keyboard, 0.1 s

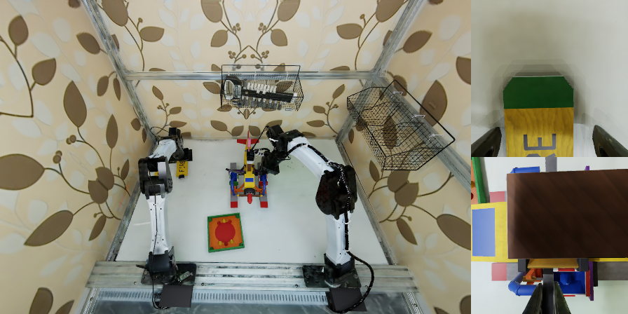R 102 725 511, -45 89 0, 5 3 100, 9. L -317 850 690, -2 94 33, 99 -2 12, 84. Camera 871, -2 77 64, 100 2 0

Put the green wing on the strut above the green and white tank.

R> x9
